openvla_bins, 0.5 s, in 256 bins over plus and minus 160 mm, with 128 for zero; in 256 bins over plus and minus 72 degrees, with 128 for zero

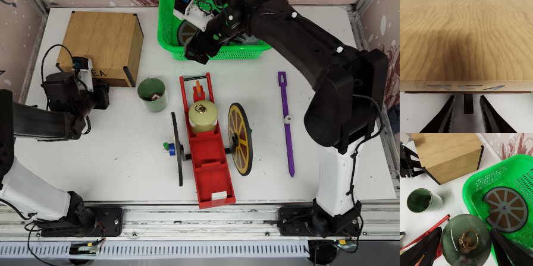R -9 -242 668, -53 3 85, 46 -83 31, 80. L -314 -145 768, 6 -54 84, 100 5 -3, 41. Camera 700, 0 -34 -94

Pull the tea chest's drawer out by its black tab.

128 128 128 128 128 128 200 127 137 125 128 128 128 0
